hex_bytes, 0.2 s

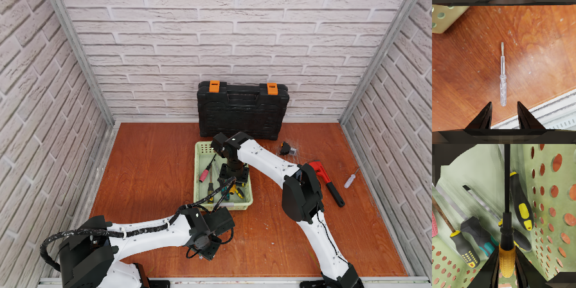R 69 838 482, 1 100 -3, 98 -2 -21, 22. L -33 841 253, 7 99 11, 86 0 -52, 40. Camera 891, 0 77 64, 100 0 0

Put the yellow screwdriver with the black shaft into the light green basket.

8067F8831800800800FFF7FE80080A80F7FD8028DC
